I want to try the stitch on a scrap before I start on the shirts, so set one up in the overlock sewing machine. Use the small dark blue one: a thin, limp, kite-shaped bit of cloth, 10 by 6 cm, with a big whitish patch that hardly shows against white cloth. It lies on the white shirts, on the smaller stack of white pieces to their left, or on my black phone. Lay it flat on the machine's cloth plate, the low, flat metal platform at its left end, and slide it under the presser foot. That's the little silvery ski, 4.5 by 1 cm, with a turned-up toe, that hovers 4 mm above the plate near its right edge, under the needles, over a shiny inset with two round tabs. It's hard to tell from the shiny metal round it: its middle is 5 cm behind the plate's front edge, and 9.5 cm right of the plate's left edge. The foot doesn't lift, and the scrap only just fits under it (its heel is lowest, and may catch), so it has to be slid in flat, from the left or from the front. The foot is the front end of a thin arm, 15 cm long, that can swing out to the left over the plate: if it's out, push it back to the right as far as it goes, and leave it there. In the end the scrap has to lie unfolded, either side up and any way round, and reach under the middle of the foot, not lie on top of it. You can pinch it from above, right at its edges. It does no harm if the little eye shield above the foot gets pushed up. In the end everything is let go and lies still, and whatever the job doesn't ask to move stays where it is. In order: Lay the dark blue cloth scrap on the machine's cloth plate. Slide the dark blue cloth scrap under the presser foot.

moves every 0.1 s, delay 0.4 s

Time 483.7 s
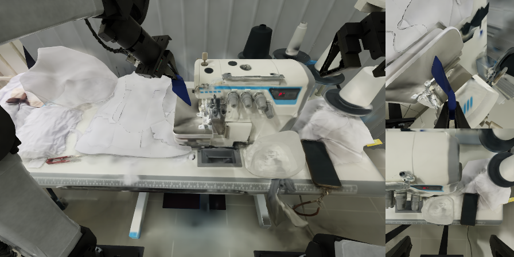C549 R569543320500588547600500499093 L487565355551580532539446574009

L503479513509498498500
L502479512509499498500
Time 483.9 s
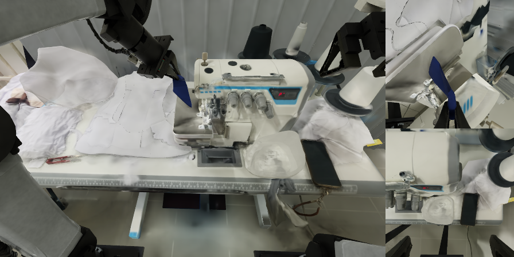C549 R569543320500588547600500499093 L489565355550580532539446575009

L502479512509499498500
L502479512509499497500
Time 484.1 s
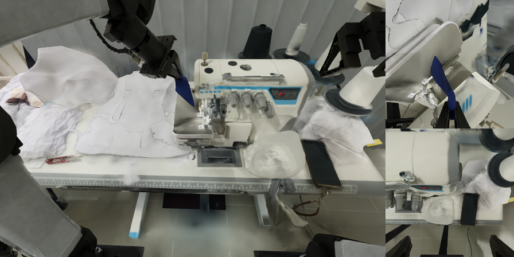C549 R569543320500588547600500499093 L490565355550580532539446574009

L502480511508499498500
L502484508507500498500
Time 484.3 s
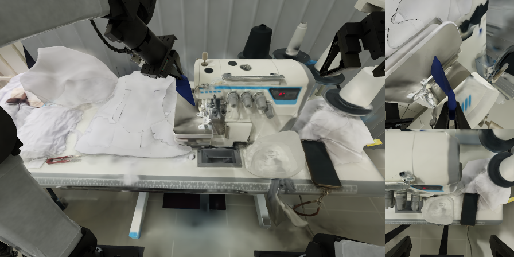C549 R569543320500588547600500499093 L490565355550580533539446574009

L501489504504500499500
L500494500
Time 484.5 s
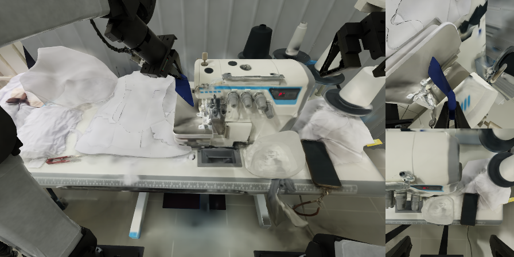C549 R569543320500588547600500499093 L490564355550580534539445574009

L499496499
L499497498
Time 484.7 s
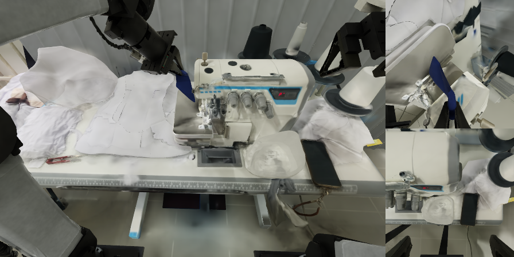C549 R569543320500588547600500499093 L491562357551578537538442572009

L499498498
L499499498
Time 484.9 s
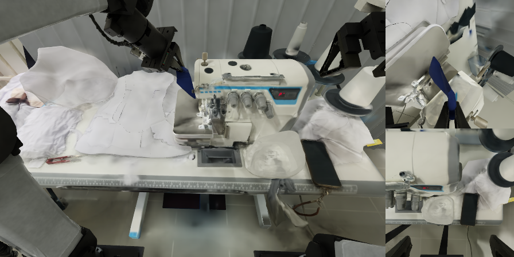C549 R569543320500588547600500499093 L491561358551577538537440571009

L499499498
L499499498
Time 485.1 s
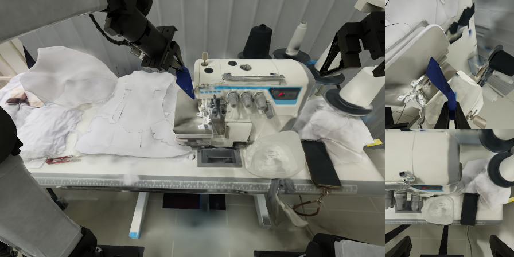C549 R569543320500588547600500499093 L491560358551577539537440570009

L499499498
L499499498
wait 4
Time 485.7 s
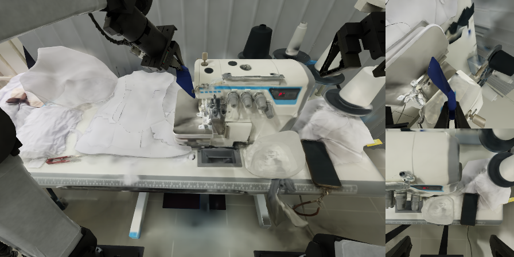C549 R569543320500588547600500499093 L491560358551576539537439570009

hold
hold
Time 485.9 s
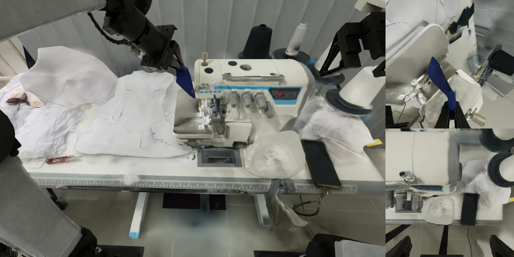C549 R569543320500588547600500499093 L491560358551577539537439570009

hold
hold
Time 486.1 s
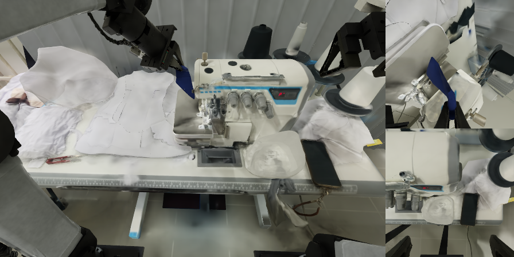C549 R569543320500588547600500499093 L491560358551577539537440570009

hold
L499509495
L498518490500502500500
L497525483499503501500
L497528480499504501500
L498526480500506501500
L498525479501506501500
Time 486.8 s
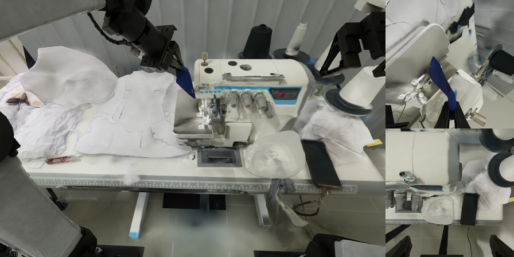C549 R569543320500588547600500499093 L490560357551577539537440571009

L498523479499507501500
L497523478498508502500
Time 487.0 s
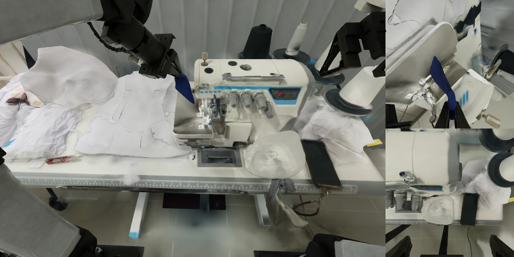C549 R569543320500588547600500499093 L489564353551578537538441571009

L496523477495509505500
L495525473492510508500
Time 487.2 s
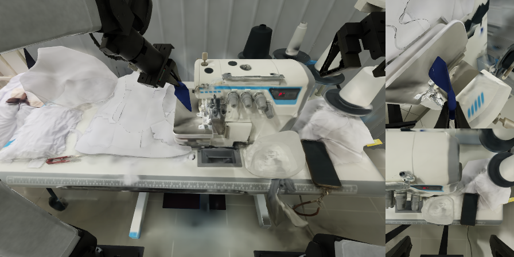C549 R569543320500588547600500499093 L488568350550579535540443572009

L493526470489510510500
L491529467487510511500
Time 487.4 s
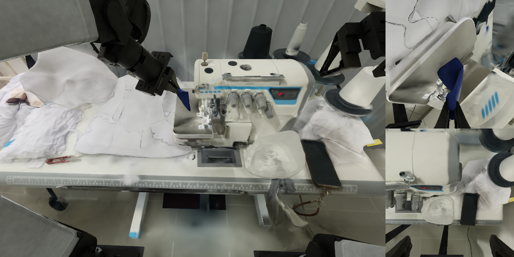C549 R569543320500588547600500499093 L487571346550580534542443571009

L493525472488508509500
L493526474488508510500
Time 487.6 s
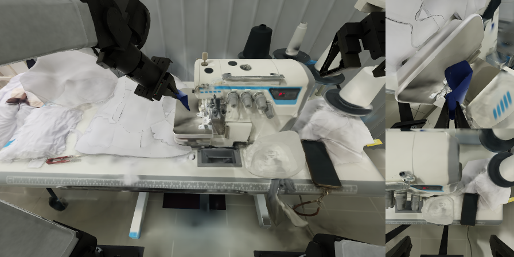C549 R569543320500588547600500499093 L487573344550581531545445570009

L493526476488507510500
L493527478487507510500
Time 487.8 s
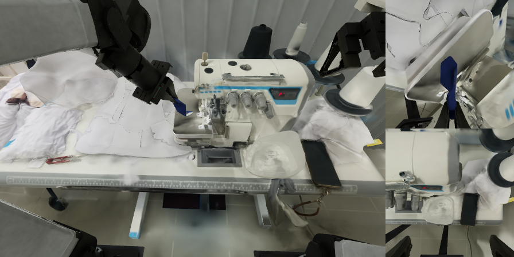C549 R569543320500588547600500499093 L486575340548584527550449570009

L494524483489506508500
L495523485489505508500
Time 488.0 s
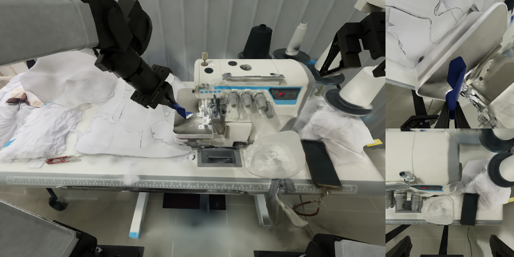C549 R569543320500588547600500499093 L485576337545586522554454570009

L496519487490505507500
L496518487491505507500
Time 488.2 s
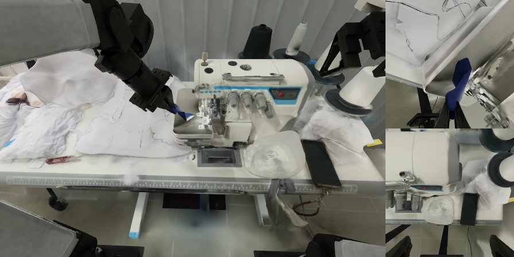C549 R569543320500588547600500499093 L484578334543589518558458570009

L496518488491505507500
L496517488491505507500
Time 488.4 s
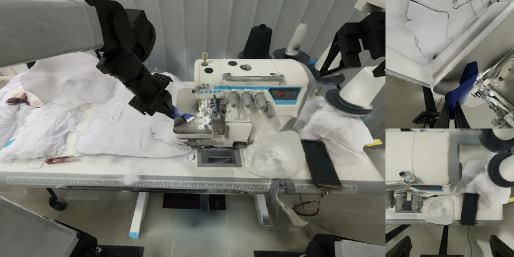C549 R569543320500588547600500499093 L484580332540591513561463570009

L497517489491505507500
L497515491492504505500
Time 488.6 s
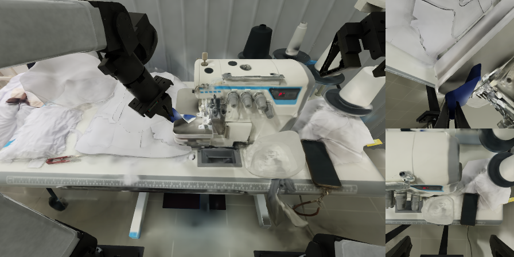C549 R569543320500588547600500499093 L483581331538592510563466570009

L498513492494503504500
L498511494495502503500
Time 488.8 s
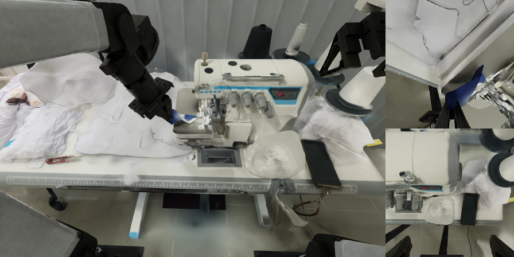C549 R569543320500588547600500499093 L483582330536593508564469570009

L498510495495502503500
L499510495495502503500
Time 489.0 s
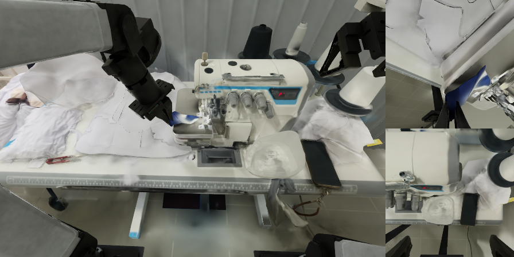C549 R569543320500588547600500499093 L483583329534594505566472569009

L499510495495502502500
L499509496496501502500
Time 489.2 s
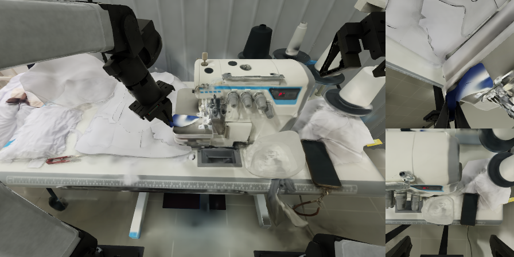C549 R569543320500588547600500499093 L482584329534594504567473569009

L499506497497501501500
L500503497
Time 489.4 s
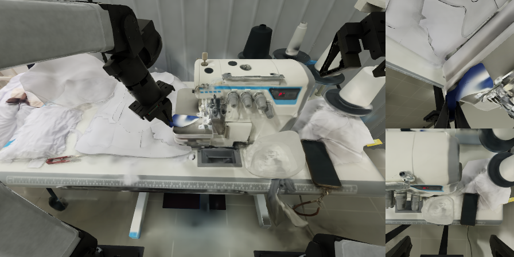C549 R569543320500588547600500499093 L482584329533594504567473569009

L500502498
hold
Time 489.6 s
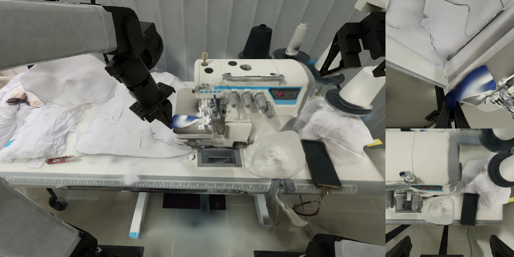C549 R569543320500588547600500499093 L482585328532595502568476569009

hold
hold
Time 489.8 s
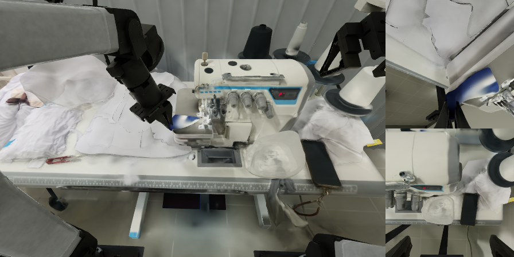C549 R569543320500588547600500499093 L482586328532595501568477569009

L500501500500500500516
L500500500500500500516
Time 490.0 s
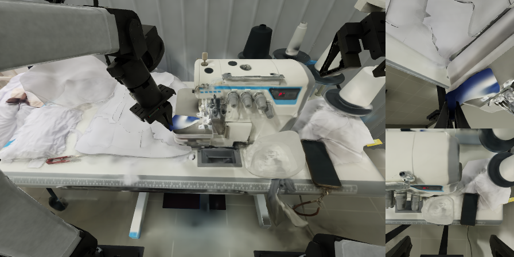C549 R569543320500588547600500499093 L482586328532595500569477569009

L500500500500500500510
hold
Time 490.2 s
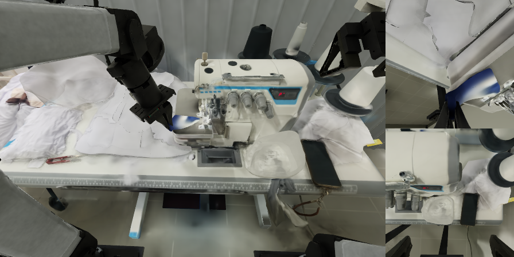C549 R569543320500588547600500499093 L482586328532595500569477569009

hold
hold
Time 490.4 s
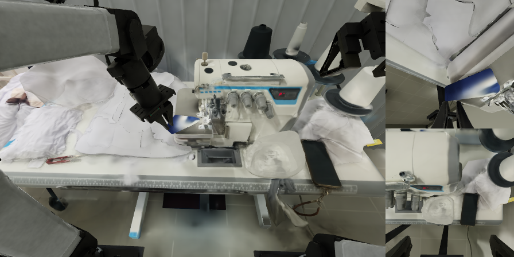C549 R569543320500588547600500499093 L482586328532595500569477569018

L500496500501500500500
L500492499503500499500
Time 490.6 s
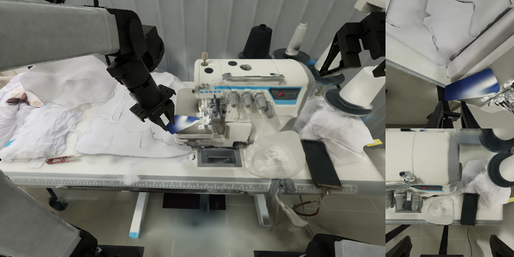C549 R569543320500588547600500499093 L482586328532595500569477569024

L500487499505500498500
L500482499506500498500
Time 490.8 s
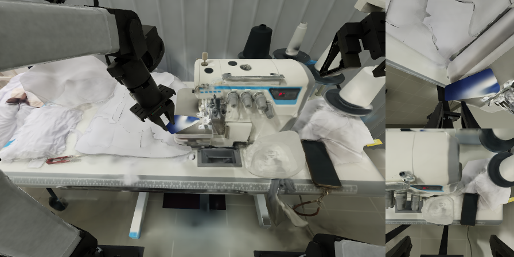C549 R569543320500588547600500499093 L482586328532595500569477569024

L502482502512499496500
L504484505517499494500
L505488507521498493500
L507490512523498492500
L509491517525497491495
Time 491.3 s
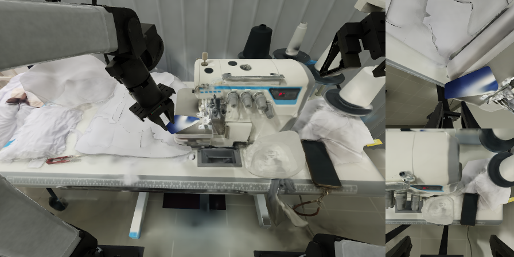C549 R569543320500588547600500499093 L482585328532595501569476569024

L510491521526497491495
L510491522526497490488
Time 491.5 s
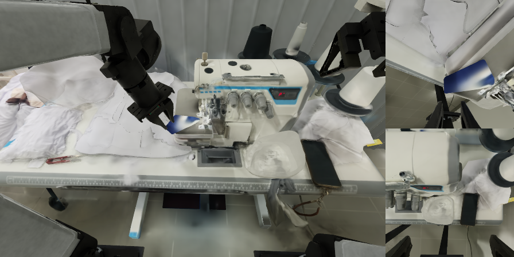C549 R569543320500588547600500499093 L482583327534594507568470567024

L510489523527497490490
L508488521522497492495
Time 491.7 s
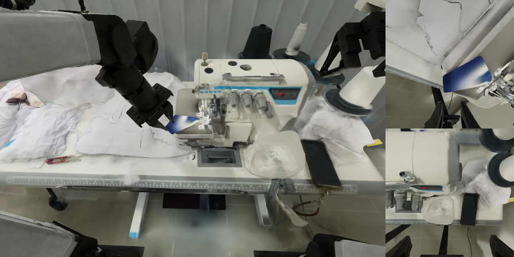C549 R569543320500588547600500499093 L483583326537592515567462564023

L508486521522497492490
L509485522523497491490
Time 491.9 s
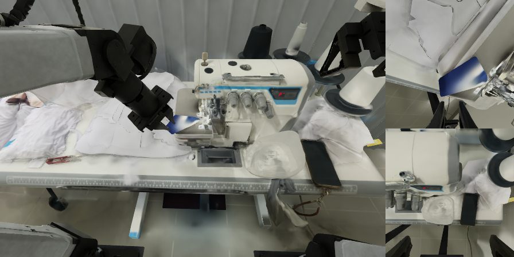C549 R569543320500588547600500499093 L484584327540589524566455560017

L507487518520497492500
L506485515516498494500
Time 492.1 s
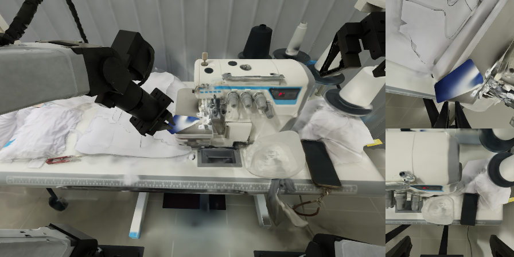C549 R569543320500588547600500499093 L484586328542585532564447556010

L505482515513498495500
L503483512510498496500
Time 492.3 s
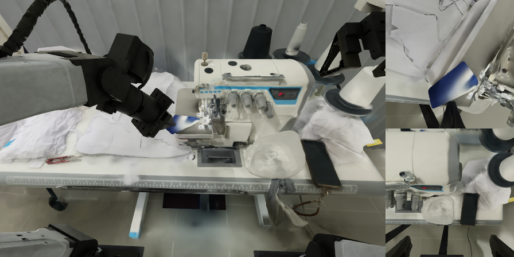C549 R569543320500588547600500499093 L485586330544581538562442552001

L502486508508498496500
L501488506506498497500
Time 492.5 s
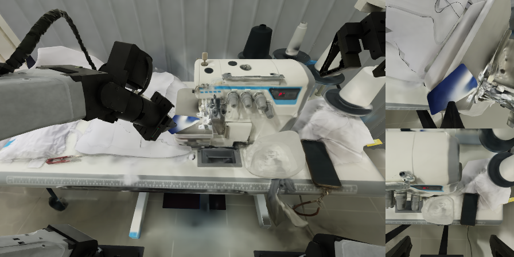C549 R569543320500588547600500499093 L486587331545578543561438549000

L501490505505499497500
L501494504503499498500
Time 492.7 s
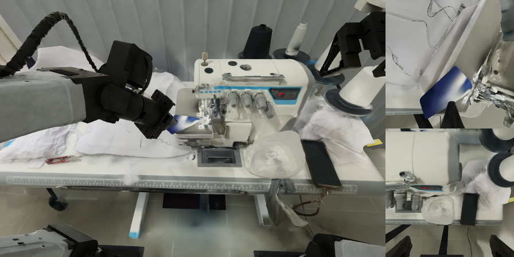C549 R569543320500588547600500499093 L487585332546576546560435547000

L500498502
hold
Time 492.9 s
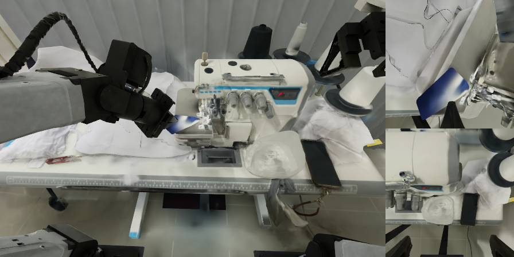C549 R569543320500588547600500499093 L487585333546575547559434546000

hold
hold
